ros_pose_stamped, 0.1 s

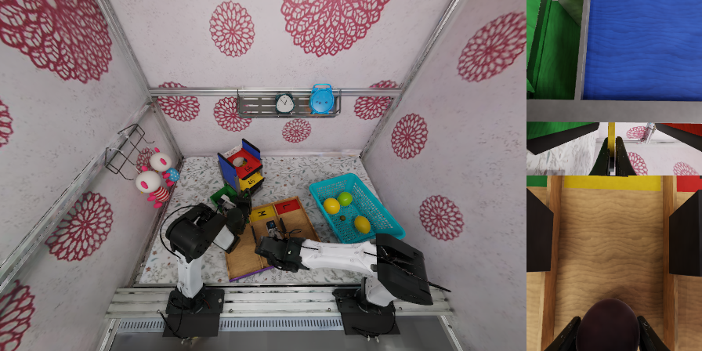R 176 12 44, 44 14 -89, 31 -95 1, 53. L 403 132 129, 98 -17 0, 0 1 100, 7. Camera -61 61 800, 64 0 -77, -1 -100 0
right_pose: {position: {x: 0.1764, y: 0.0123, z: 0.0438}, orientation: {x: -0.959, y: -0.155, z: -0.235, w: 0.034}}
right_gripper: {position: 0.0531}
left_pose: {position: {x: 0.4025, y: 0.1315, z: 0.1287}, orientation: {x: 0.539, y: 0.455, z: 0.453, w: 0.544}}
left_gripper: {position: 0.0067}

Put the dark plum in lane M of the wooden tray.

right_gripper: {position: 0.0491}
left_pose: {position: {x: 0.4032, y: 0.1315, z: 0.1278}, orientation: {x: 0.549, y: 0.448, z: 0.446, w: 0.546}}
left_gripper: {position: 0.0033}
